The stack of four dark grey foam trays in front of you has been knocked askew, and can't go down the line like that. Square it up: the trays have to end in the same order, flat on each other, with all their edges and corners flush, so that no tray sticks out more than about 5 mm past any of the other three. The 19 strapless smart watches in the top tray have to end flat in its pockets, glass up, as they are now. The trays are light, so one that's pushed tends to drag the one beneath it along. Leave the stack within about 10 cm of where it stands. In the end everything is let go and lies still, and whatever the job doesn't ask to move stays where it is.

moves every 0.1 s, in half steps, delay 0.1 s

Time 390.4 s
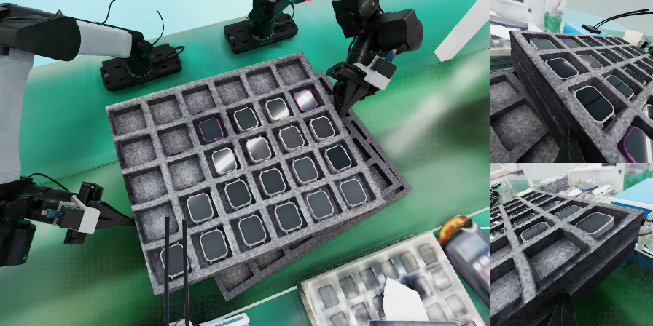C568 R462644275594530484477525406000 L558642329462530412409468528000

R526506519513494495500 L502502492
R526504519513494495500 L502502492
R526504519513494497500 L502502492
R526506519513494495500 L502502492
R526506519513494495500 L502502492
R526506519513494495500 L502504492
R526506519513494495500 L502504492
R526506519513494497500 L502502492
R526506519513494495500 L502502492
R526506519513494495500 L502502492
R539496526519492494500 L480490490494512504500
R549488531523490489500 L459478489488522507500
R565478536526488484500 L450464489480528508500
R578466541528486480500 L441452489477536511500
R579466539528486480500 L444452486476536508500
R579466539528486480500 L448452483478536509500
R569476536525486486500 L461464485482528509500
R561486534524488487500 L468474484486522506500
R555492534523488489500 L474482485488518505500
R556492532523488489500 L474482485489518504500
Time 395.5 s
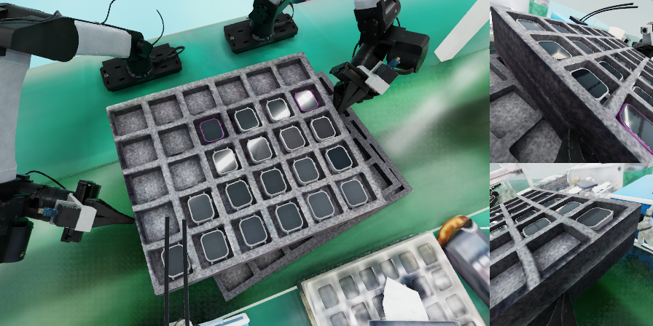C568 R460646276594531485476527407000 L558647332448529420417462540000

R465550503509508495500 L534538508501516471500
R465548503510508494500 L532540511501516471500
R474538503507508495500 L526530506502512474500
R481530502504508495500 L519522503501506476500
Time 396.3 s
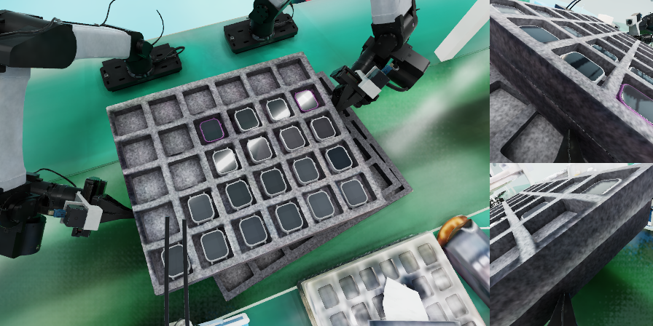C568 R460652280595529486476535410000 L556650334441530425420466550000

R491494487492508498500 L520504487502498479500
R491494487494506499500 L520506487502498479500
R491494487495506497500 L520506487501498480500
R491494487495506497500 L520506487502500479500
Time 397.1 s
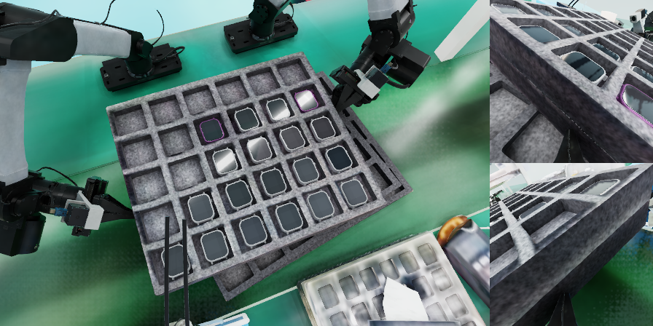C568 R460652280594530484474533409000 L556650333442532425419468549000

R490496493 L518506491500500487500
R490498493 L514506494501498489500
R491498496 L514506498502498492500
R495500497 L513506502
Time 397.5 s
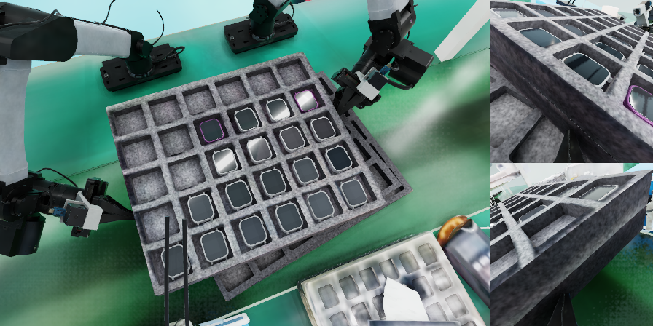C568 R460651279594529483474533409000 L557650332443535425418473550000

R495500497 L509502504
R495500497 L507500504
R496500498 L504500502
L504500502
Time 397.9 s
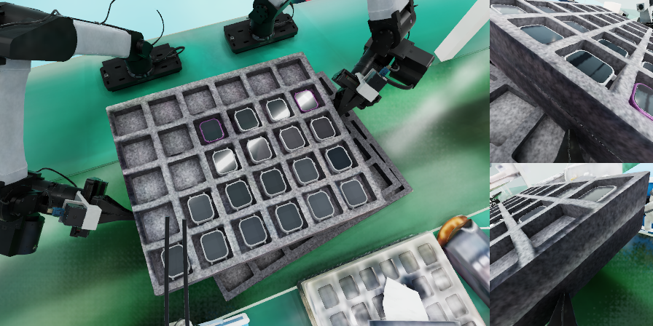C568 R460651279594529483474532409000 L557651332444536426417473550000

L504498502
hold
hold
hold
hold
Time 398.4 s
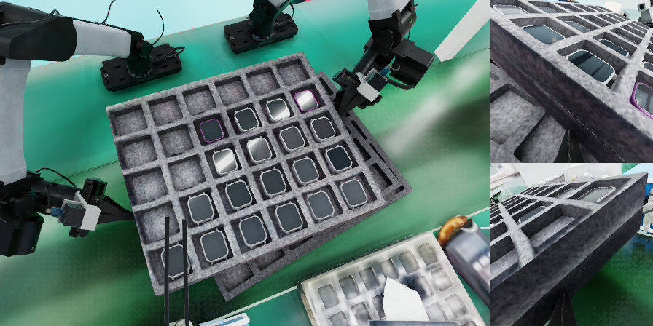C568 R460651279594529483474532409000 L558651332444536425417473549000

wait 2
R513502506503496499500 L485498495498504504500
R527502513507492499500 L470496489499510506500
R537498520513490495500 L456488490497512512500
R544496528519490494500 L449480491495514520500
R554482531522490486500 L441460489487514527500
R566466537527490482500 L427438484479518534500
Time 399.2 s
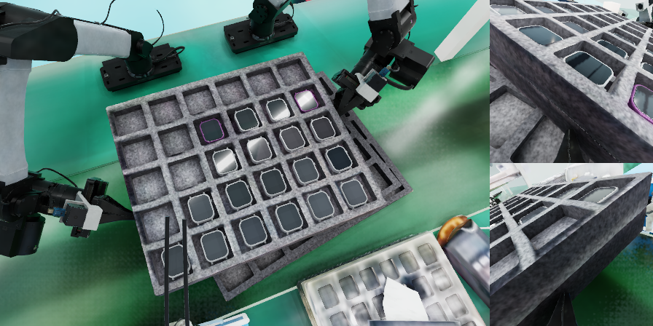C568 R461651279594529484474533409000 L557651331443536426418473550000

R583454534525488477500 L434424490473516538500
R599444531525486472500 L438410494466512541500
R616442526522480473500 L448410501468508542500
R633444525519474474500 L457412510468504542500
R648450526517470475500 L466416519469498540500
R657460530519466474500 L468420524470496539500
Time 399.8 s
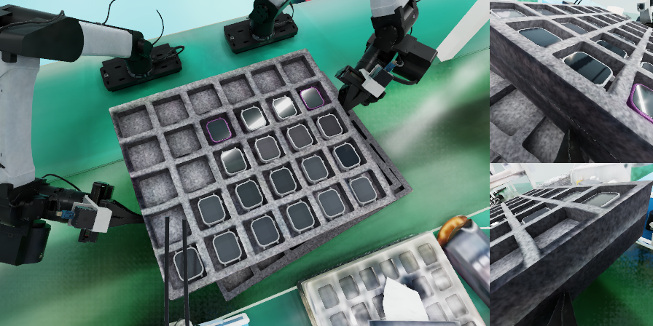C568 R468647276595528489481526405000 L561649334448534422415472545000

R638472537526472475500 L458422517470500539500
R633474538526472475500 L455424509469502536500
R626472544525474477500 L452430507471504537500
R624468543525474477500 L449430504469506536500
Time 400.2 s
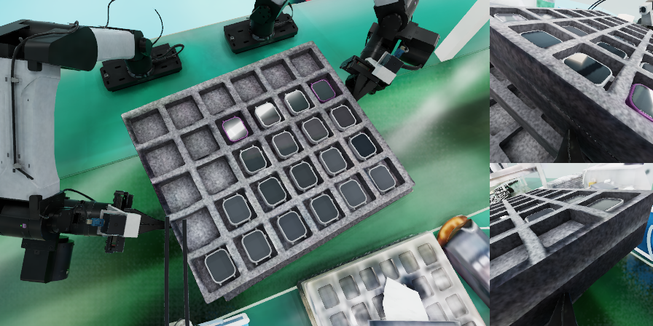C568 R478647274596527497490522403000 L566648339455533417411472537000

R621466548525476477500 L451430500470506534500
R609468551528480478500 L444432497470510534500
R599468553531482477500 L437432491471512532500
R579490548528484485500 L441454493481512526500
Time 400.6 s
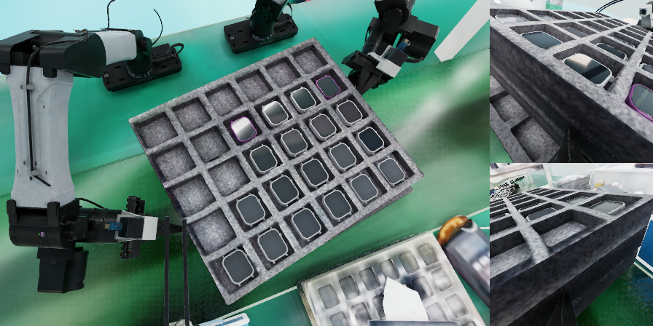C568 R483646273596527500495520402000 L569648342458533415410472533000

R567506544525484490500 L447472494487510522500
R558520544524484496500 L453484497493508519500
R557516543524486496500 L453486497495508520500
R549508537520488496500 L459490498497508516500
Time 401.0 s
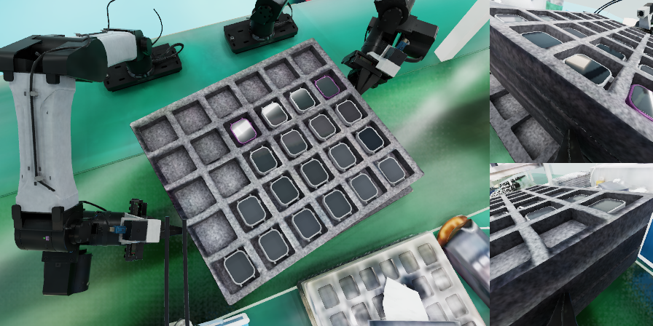C568 R483649273596528502496521402000 L569649342459534415410471533000

R542504532515490496500 L464488496496506513500
R537504529513492495500 L469488496494506513500
R534506526513492497500 L472492498495506511500
R529508523511492496500 L475494497498504508500
R524510519510494498500 L479498498499504506500
R521512517507494499500 L482502500500504504500
R517516515506494501500 L484504501501502503500
R517514515506494501500 L484504501
R517514515506494501500 L484504501
R517514515507494499500 L484504501
R517514515507494499500 L484504501
R517514515507494499500 L484504501
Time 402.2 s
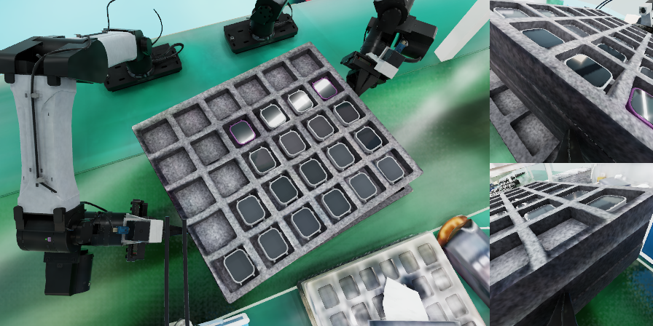C568 R483650273596529502496520402000 L568650342459535416410471532000

R517514515509496500500 L484504501
R517514515509496500500 L484504501
R515514514509496500500 L484504501502504505500
R515514514509496500500 L484504501503504508500
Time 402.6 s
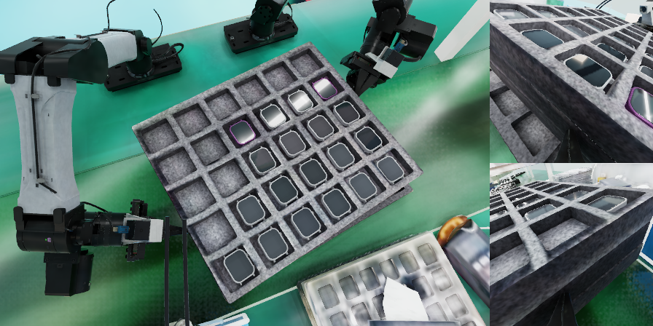C568 R483650273596529502496520402000 L568650342460535416409473532000

R515514514509496500500 L485504499503502508500
R515514514509496500500 L485504499503502508500
R515514514509496500500 L487504500503502508500
R515514514508496502500 L487504500504502506500
R515514514508496502500 L487504500504502506500
R515514514508496502500 L487504500504502506500
R515514514508496502500 L487504500504502506500
R515514514508496502500 L487504500504502506500
R515514514508496502500 L487504500504502506500
R515514514508496502500 L487504500504502506500
R533496527516494495500 L471484490495508515500
R549480540523492489500 L454464480486514524500
R558456546527492482500 L441440475474516530500
R566434552531494473500 L427416471464520536500
R562434551533494474500 L426416473464520536500
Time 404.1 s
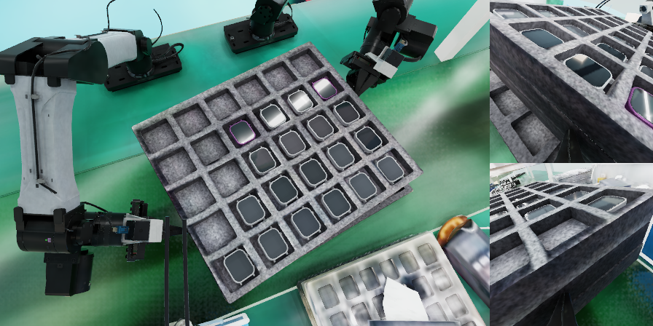C568 R483650273596529502496520402000 L568650342459535416409473532000

R559436551533496474500 L426418475464520536500
R548456548529496481500 L435440479474516530500
R542472545527494486500 L444456482481514526500
R537482543523492494500 L450468484487512522500
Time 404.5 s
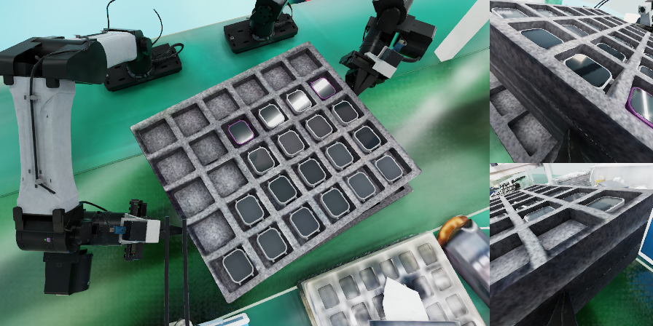C568 R483650273596527501495521402000 L568650343459535416410472533000

R533486541521492497500 L452474485488512521500
R527492536519494498500 L458480486491510518500
R523496531518494500500 L463484489493508514500
R520498528515494501500 L470488489494508513500
R514502525513496502500 L473492491495506511500
R512504521512496503500 L477496493498506508500
R508508520509496504500 L481500493499504506500
R504510515508496506500 L485504495500504504500
R504510515508498506500 L487504496
R504510515508496506500 L485504495
R504510515508496506500 L485504495
R504510515508496506500 L485504495
R504510515508498506500 L485504495
R504510515508498506500 L485504495
R504510515508498506500 L485504495
R504510515508496506500 L485504495
R504510515508498506500 L485504495
R504510515508498506500 L485504495
R504510515508498506500 L485504495
R504510515508498506500 L485504495
R504510515508498506500 L485504495
R504510515508498506500 L485504495
R482508496503504504500 L511502510501494503500
R460504478499510502500 L540500524500484500500
R455502473497512501500 L545500527500482500500
R453528482501508503500 L545524513497496501500
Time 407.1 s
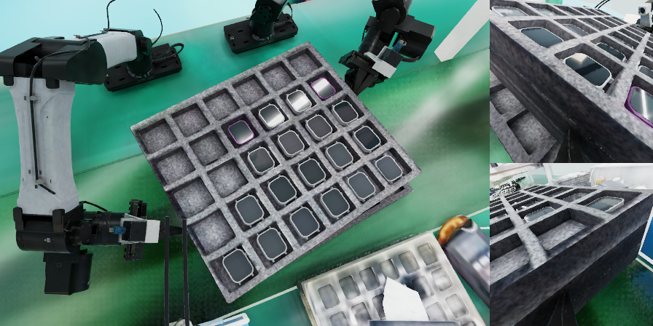C568 R483650273596527502495523403000 L567650344459535416410468530000

R454548489500504504500 L548542497490508497500
R455546487 L547542490489512495500
R455548491497502505500 L541540489487514491500
R456538490493502505500 L536528491484514488500
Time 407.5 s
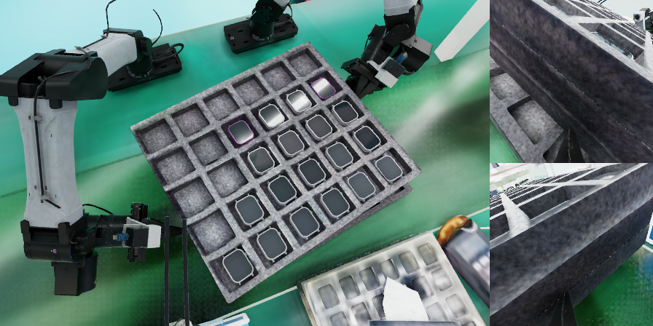C568 R482658274596527505497529404000 L570658344452533419414462535000

R456536490493502505500 L537530487483512489500
R456534490493502505500 L531530491485510490500
R464518491493504505500 L520514492487506491500
R471504490491504505500 L515500492489502490500
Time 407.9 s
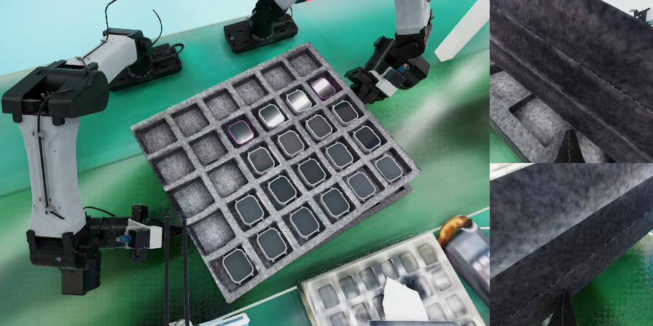C568 R481663276596527508499530405000 L571662342446529421418463543000

R478494491491506505500 L512496490490498488500
R479492492489506504500 L513496491492496489500
R481488493489508504500 L516494490492494489500
R487482494488506505500 L514494489495496488500
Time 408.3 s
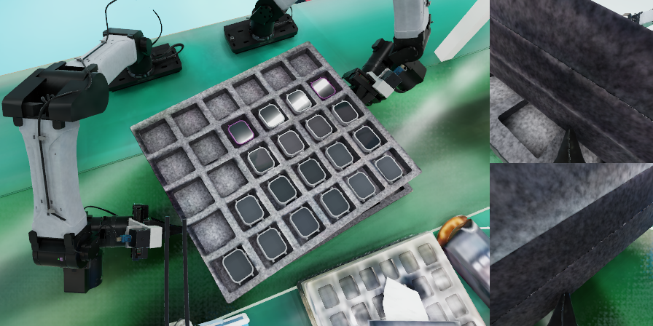C568 R481664276596526507498531405000 L569661341445528421418463545000

R487482494488504505500 L517494488495496487500
R487480494491504505500 L522494491495496487500
R487480494493502505500 L522494491493496488500
R487480494493502505500 L522494491493498488500
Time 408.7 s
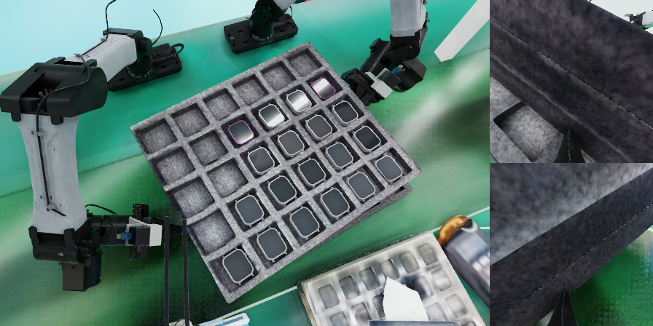C568 R481664276596527505497529404000 L568661341445528421418463544000

R487480494493502505500 L522494491493498488500
R487480494493502505500 L522494491494498486500
R487482494494502504500 L520494492493498488500
R488484492495504502500 L519494494495498488500
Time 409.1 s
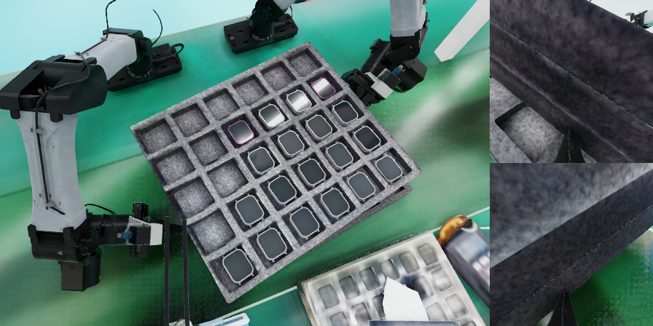C568 R480663276596529506497528404000 L569661340446529421417466544000

R491488491496504500500 L517498497496498494500
R490496493 L513498500
R491502491 L511498501
R493504492 L505500503
